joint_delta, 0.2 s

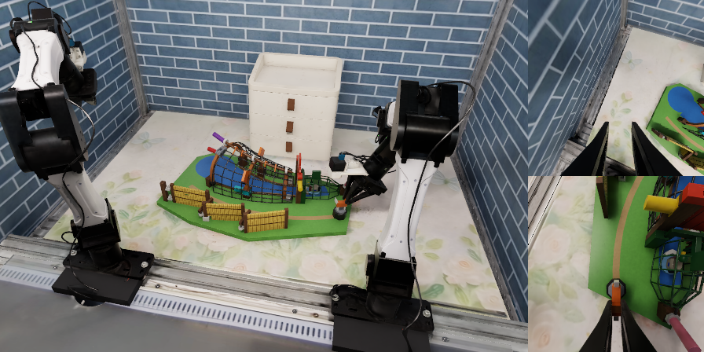R joints -1 105 69 -67 -29 -115, 275 -230 76, -19 49 -85, 94 35 -1, 11. L joints 31 71 82 -67 7 10, 262 445 290, 54 19 -82, 34 -94 1, 31. Camera -467 -153 704, 77 15 -62, 20 -98 0

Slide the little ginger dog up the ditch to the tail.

R498501502500502499515
